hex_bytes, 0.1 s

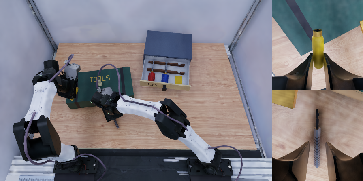R -129 950 419, -15 92 36, 91 -1 41, 30. L -322 835 487, 18 87 45, 94 -1 -35, 18. Camera 974, -1 85 52, 100 1 0

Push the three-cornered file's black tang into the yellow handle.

800800800800800800AE6800800800800800800FFF
